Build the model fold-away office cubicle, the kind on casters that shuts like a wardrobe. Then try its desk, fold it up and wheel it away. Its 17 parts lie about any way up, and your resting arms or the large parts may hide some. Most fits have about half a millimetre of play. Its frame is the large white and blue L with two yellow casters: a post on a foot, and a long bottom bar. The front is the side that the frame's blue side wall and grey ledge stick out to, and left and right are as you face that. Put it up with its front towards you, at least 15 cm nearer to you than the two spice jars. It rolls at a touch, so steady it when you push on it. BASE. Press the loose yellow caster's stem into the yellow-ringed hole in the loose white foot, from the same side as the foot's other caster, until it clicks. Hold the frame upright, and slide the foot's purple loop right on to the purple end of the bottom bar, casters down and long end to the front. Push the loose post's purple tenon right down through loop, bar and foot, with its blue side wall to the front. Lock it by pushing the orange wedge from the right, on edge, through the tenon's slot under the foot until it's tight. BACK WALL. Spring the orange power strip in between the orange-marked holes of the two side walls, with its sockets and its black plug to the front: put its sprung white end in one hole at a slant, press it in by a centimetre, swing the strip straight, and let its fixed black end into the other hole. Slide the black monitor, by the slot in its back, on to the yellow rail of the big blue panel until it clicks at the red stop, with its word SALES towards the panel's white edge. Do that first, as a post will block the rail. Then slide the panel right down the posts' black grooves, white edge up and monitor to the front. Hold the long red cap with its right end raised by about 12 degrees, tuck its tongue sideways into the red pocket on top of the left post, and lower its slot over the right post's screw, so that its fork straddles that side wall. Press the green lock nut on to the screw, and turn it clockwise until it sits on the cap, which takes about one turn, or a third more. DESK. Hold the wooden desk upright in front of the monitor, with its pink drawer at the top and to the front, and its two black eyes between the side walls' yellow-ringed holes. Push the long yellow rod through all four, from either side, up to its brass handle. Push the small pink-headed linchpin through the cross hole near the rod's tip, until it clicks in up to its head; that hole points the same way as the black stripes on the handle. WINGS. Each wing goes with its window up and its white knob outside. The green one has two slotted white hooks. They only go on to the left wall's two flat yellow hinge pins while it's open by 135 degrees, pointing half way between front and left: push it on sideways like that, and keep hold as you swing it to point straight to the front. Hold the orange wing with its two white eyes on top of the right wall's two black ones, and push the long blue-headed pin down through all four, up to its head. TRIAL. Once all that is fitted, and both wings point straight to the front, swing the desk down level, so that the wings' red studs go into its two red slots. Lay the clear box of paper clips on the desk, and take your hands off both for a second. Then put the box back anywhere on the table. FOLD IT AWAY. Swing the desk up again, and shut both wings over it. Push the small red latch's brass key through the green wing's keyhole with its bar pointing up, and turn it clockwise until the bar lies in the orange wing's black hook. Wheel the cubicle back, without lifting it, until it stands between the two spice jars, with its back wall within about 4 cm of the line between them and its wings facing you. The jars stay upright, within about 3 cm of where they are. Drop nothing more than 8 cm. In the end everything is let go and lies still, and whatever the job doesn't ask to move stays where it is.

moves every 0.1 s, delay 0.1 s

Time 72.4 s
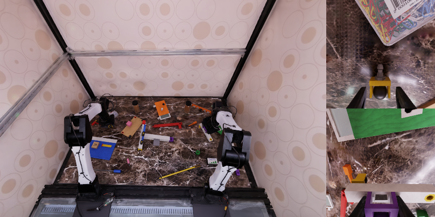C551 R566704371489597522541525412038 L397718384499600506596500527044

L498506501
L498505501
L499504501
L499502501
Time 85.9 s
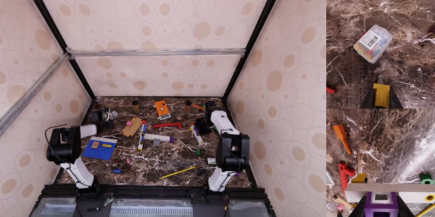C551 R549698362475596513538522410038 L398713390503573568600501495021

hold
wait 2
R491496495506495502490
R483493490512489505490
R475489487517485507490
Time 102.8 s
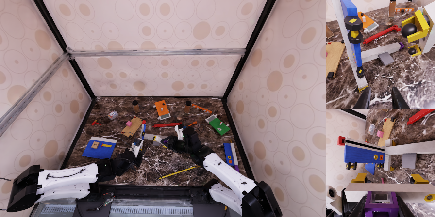C551 R497681337424551541555583498038 L467689330537548579589506455032

R520513519478521492490 L491481517520467503500
R521512520479521493490 L491482514520468504500
R521513519479521493490 L489485519519470504500
R522514518479521493490 L487489524518472504500
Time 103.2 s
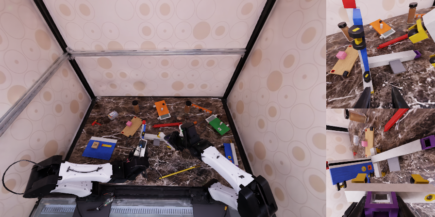C551 R502684342437565543558576470038 L469689333514538592596518478032

R522513517479520492490 L485490520515479503500
R522513516478520492490 L487488513511485501500
R522513515478521492490 L489484509509490498500
R523514514478521492490 L491484508508492497500
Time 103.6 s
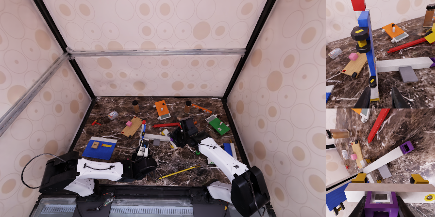C551 R507686348450577540555564446038 L468689336502531595597523491032

R524516513477521492490 L491487507506493498500
R524516512477521492490 L491489506506493499500
R524517511477521492490 L492491505505494499500
R524517509477521491490 L495492503504496499500
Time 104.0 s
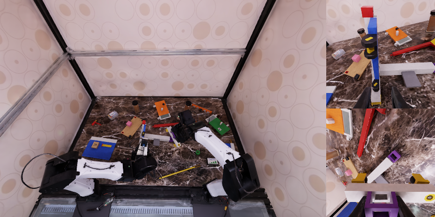C551 R512689354462587532546548425038 L466687337498528596597523496032

R525518508477521491490 L498495502502498499500
R526520507476521490490 L500497501
R527523506477522489490
R527526505477522488490
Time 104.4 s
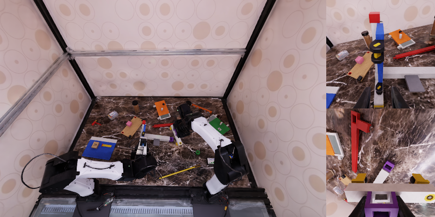C551 R517692360473594522533531410038 L465686338496526597598522498032

R527529503479522487490
R526528502481520487490
R525526499483518487490
R523522498486515488490
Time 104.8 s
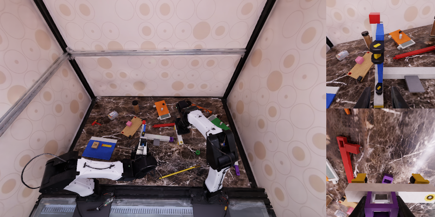C551 R521699364485598513517515403038 L465686338496526597598522498032

R521519496488512490490
R520517494488510491490
R519515494489509492490
R518515494489509492490
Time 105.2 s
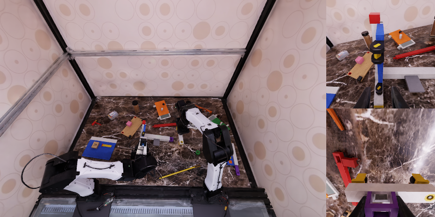C551 R523702366491599509509510401038 L465686338496526597598522498032

R517515493489508492490
R517515493489508492490
R516514491490506492490
R516511490491505493490
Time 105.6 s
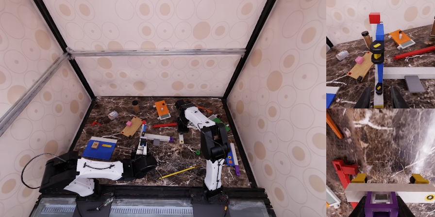C551 R524705368495600507504507400038 L465686338496526597598522498032

R515509489491504494490
R514508489491503495490
R513508489491502495490
R513509488491502495490
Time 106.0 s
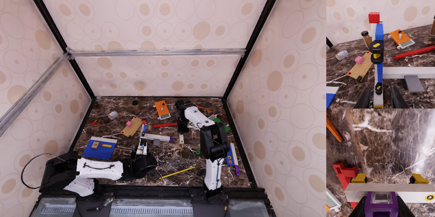C551 R525705368496600506502506400038 L466686338496526597598522498032

R511508488492502496490
R508505490494501497490
R504501494497500499490
R502500496
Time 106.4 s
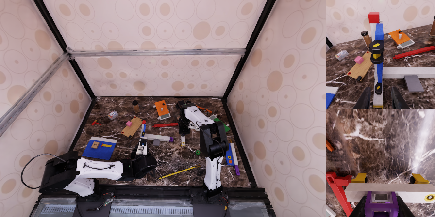C551 R528707365500600500501500400038 L466686338496526597598522498032

R500500498
hold
hold
L498503511
L497505521
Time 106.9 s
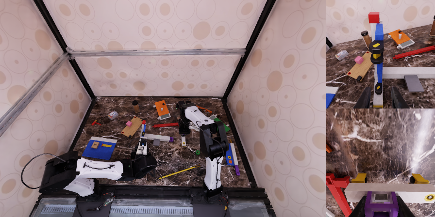C551 R528707365500600499501499400038 L466686339496526596598521498032

L497507522501500500500
L500510518
L503513515500503503500
L503512514500503503500
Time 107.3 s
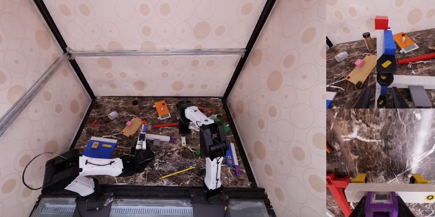C551 R528707365500600499501499400038 L464686346495525597598519501032

L502511512500502503500
L502511508499502503500
L501511507499502503500
L501511507499502503500
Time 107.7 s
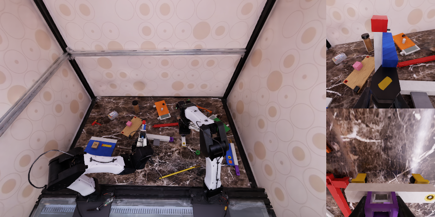C551 R528707365500600499501499400038 L464687350495524597598519500032

L501511508499502503500
L501512508499502503500
L501511506499502503500
L501510503499502503500
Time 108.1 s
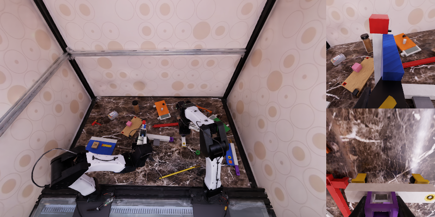C551 R528707365500600499501499400038 L464688352495524597598519500032

L501509500499502503500
L501509499499501503500
L500510499499501503500
L500510499499501503500
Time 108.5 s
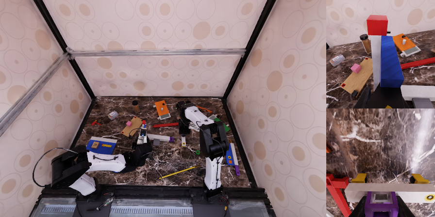C551 R528707365500600499501499400038 L464688353496524597598519500032

L500509499499501503500
L500506499
L500503499
hold
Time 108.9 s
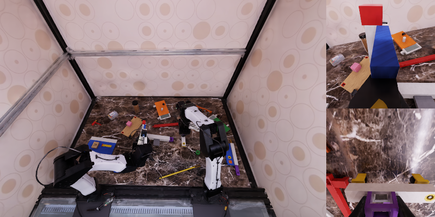C551 R528707365500600499501499400038 L464690353496525597598521499032

L500501499500500500468
L500500499500500500468
L500500499500500500488
L500500499500500500491
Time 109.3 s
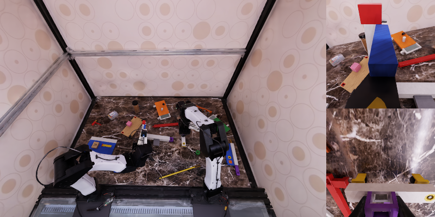C551 R528707365500600499501499400038 L464690353496525597598521499010

L500500500500500500491
L499500500500500500491
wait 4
L500493500
L499485500
L499478499
L500471500
L501472501
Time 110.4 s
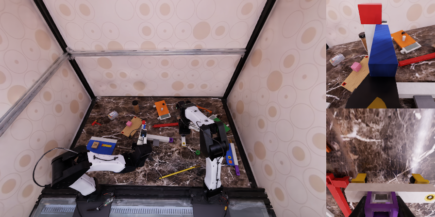C551 R528707365500600499501499400038 L463689352497527596597523497010

L503474503502499498491
L503477504503498497491
L503477504504498496491
L503478504504498496491
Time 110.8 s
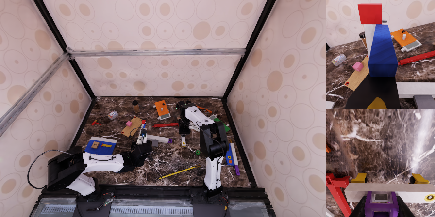C551 R528707365500600499501499400038 L463688351496529596597525496010

L503478504504498496491
L503479504504498496491
L503480503505498495491
L502483503505498494491
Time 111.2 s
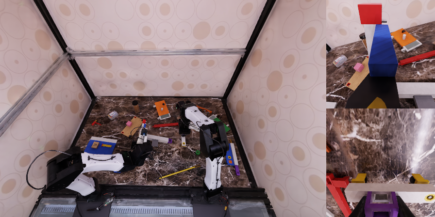C551 R528707365500600499501499400038 L464686352496529596596527496010

L501486503504498494491
L500489503504498495491
L501492502503498495491
L501494501502499496491
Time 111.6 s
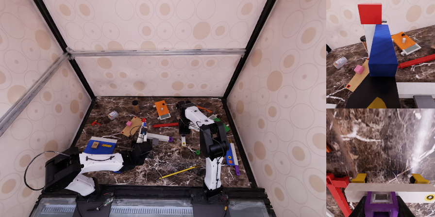C551 R528707365500600499501499400038 L464684352496527596597524497010

L501497501501499498491
hold
hold
hold
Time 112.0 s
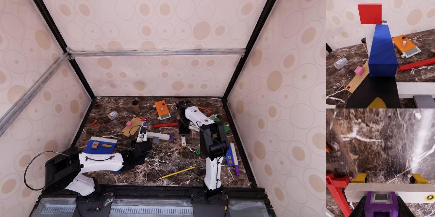C551 R528707365500600499501499400038 L464682353496525597597522499010

hold
hold
hold
hold
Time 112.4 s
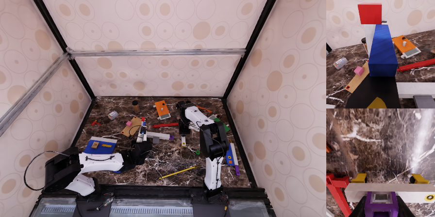C551 R528707365500600499501499400038 L464682353496525597598522499010

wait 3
L500501506500500493491
L500501510500500487491
L501501511500501486491
L502505509500501487491
L504509506500503489491
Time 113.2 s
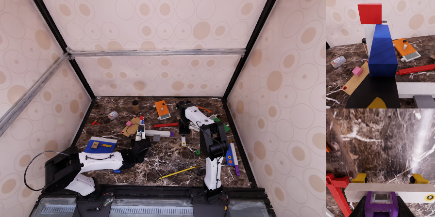C551 R528707365500600499501499400038 L463681355496525597599512502010

L505513505499503491491
L503517505498503492491
L502521504498503493491
L501520502498503494491
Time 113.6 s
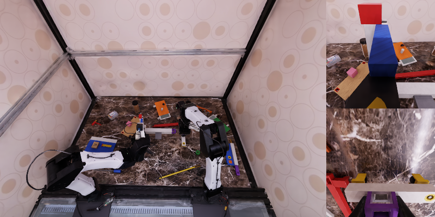C551 R528707365500600499501499400038 L464682357498524597600503502010

L501517501498503496491
L502513500498503498491
L502511500498503498491
L501511499498503499491
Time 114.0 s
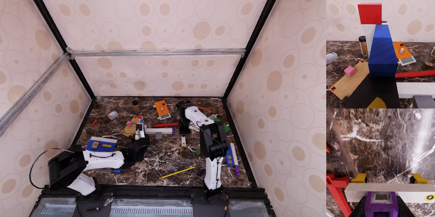C551 R528707365500600499501499400038 L464683358498524597600500502010

L501511499498503499491
L501510499498503500491
L501508499
L501504500
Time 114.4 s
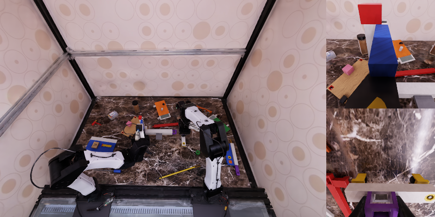C551 R528707365500600499501499400038 L464686357501526597600500499010

hold
hold
hold
hold
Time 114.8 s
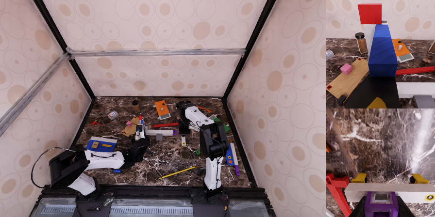C551 R528707365500600499501499400038 L465686358502526597600499498010

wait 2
L499503500
L499506500
L499507500
L499508500
L500507500
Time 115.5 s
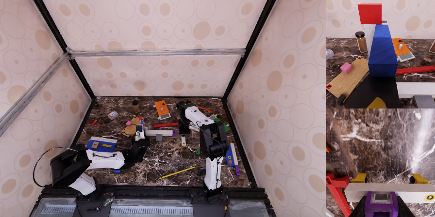C551 R528707365500600499501499400038 L464688357501526596600500499010

L500504500
hold
hold
hold
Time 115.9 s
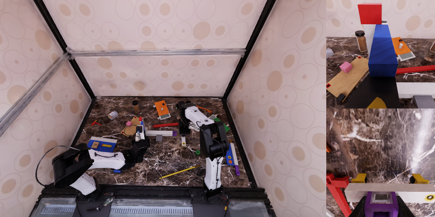C551 R528707365500600499501499400038 L464689357502526597600499499010

hold
R496501500
R492502499500501499490
R490503499
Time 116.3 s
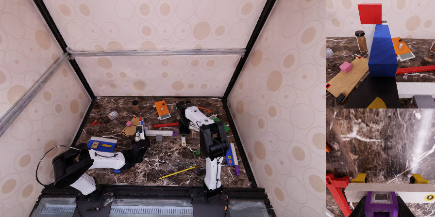C551 R528707365500600499501499400038 L464689358502526597600499499010

R489503499
R489504500
R490504501
R490505501501502498490
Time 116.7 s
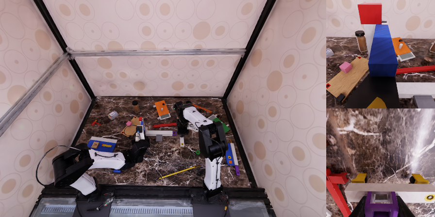C551 R525707364500600499501499400038 L464689358502525597600499499010

R492505502
R495505503
R498505503
R500505503
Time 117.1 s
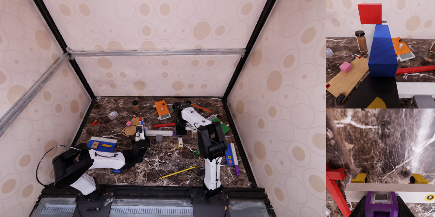C551 R523707364499600500501500400038 L464689358502525597600499499010

R500505503
R500504503
R499504502
R499504502
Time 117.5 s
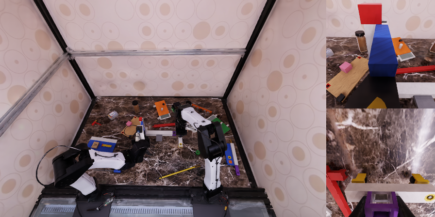C551 R523708364501600500500500400038 L464689358502525597600499499010

R499502502
R499499502
R499498502
R499498502
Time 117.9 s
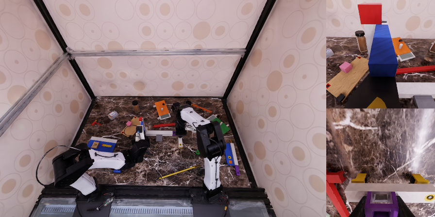C551 R523708364501600500499500400038 L464689358502525597600499499010

hold
hold
hold
hold
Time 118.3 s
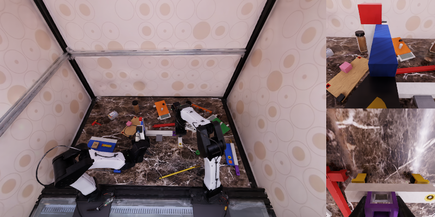C551 R523708365501600500500500400038 L464689358502525597600499499010

R498501499
R495501499
R493501499
R492500499
R492500499
R492500499
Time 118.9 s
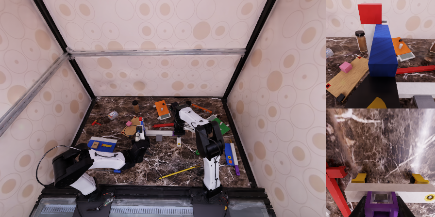C551 R520708365501600501500501400038 L464689358502525597600499499010

R493500498
R493500498
R492500498
R492500498
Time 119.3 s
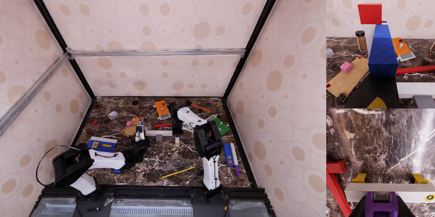C551 R517708365501600501500501400038 L464689358501525597600499499010

R494500497
R494500497
R494500497
R493500498
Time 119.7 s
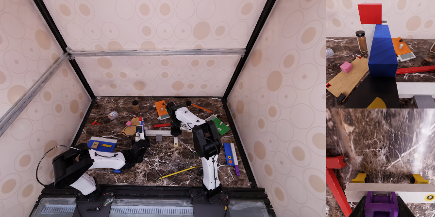C551 R515708365501600501500501400038 L464689358501525597600499499010

R493500497
R493500497
R494500497
R496500497
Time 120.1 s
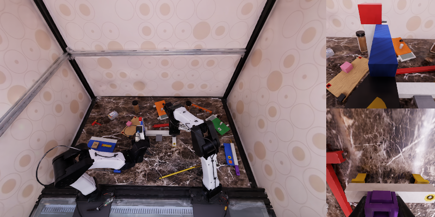C551 R513708365502600501500501400038 L464689358501525597600499499010

R496500497
R496500497
R497500497
R497500497
R497500497
R497500497
R497500497
R497500497
R497500498
R498500498
R498500498499500501514
R498500498499500501512
